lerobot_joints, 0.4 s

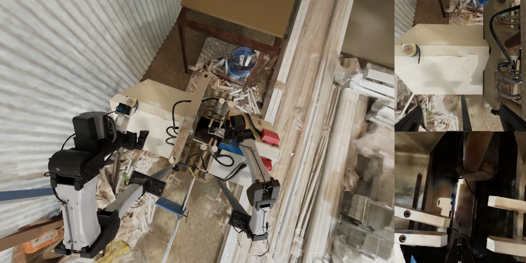R joints 30 145 118 -52 -29 -64, 414 20 -8, -10 50 -86, 99 12 -4, 5. L joints 13 76 97 -83 6 10, 276 358 303, 48 1 -88, 3 -100 0, 95. Camera 287 102 834, 12 5 -99, 35 -94 0
{"right_j1.pos": 29.6, "right_j2.pos": 145.2, "right_j3.pos": 117.7, "right_j4.pos": -52.1, "right_j5.pos": -29.2, "right_j6.pos": -64.5, "right_grip.pos": 5, "left_j1.pos": 13.5, "left_j2.pos": 76.3, "left_j3.pos": 97.0, "left_j4.pos": -82.8, "left_j5.pos": 5.9, "left_j6.pos": 10.3, "left_grip.pos": 100}

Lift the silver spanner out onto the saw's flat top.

{"right_j1.pos": 29.4, "right_j2.pos": 144.4, "right_j3.pos": 118.6, "right_j4.pos": -52.0, "right_j5.pos": -28.8, "right_j6.pos": -64.8, "right_grip.pos": 0, "left_j1.pos": 13.5, "left_j2.pos": 76.3, "left_j3.pos": 97.0, "left_j4.pos": -82.8, "left_j5.pos": 5.9, "left_j6.pos": 10.3, "left_grip.pos": 100}
